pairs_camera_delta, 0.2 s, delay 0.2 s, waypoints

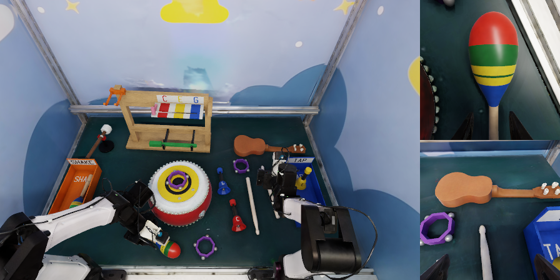R 251 127 952, 2 -31 95, 100 3 -2, 95. L -202 343 829, 35 70 62, -44 71 -55, 40. Camera 893, 1 -64 -77

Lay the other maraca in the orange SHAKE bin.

R: position x=+0 y=+0 z=+0 | L: position x=+0 y=+9 z=+5 rotation rx=-0.9 ry=-1.5 rz=+0.6 grip=+1
